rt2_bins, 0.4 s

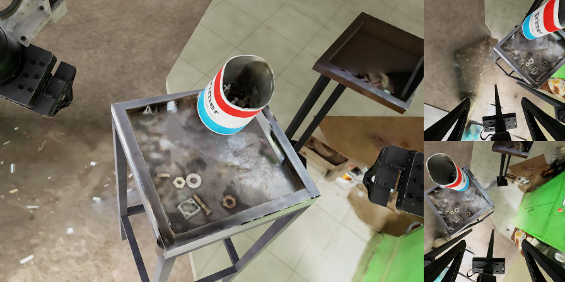R 272 -267 310, 48 2 -87, 1 -100 -2, 95. L 273 229 281, 42 -5 -91, -12 -99 0, 87. Camera -3 -3 694, 56 -2 -83, 23 -96 18

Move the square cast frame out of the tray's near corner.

0 128 128 128 128 128 128 0 130 98 105 132 140 111 40
